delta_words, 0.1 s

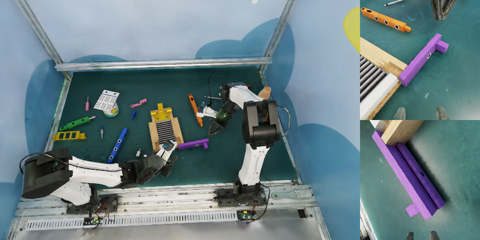R 144 867 480, -43 85 -31, 37 48 79, 14. L -29 841 358, 59 48 64, 74 0 -68, 29. Camera 946, 0 84 54, 100 0 0

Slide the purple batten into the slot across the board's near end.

R right 22 down 17 near 1 tipnear 18 cw 19 tipleft 5 close 11 L right 0 tipaway 0 close 1
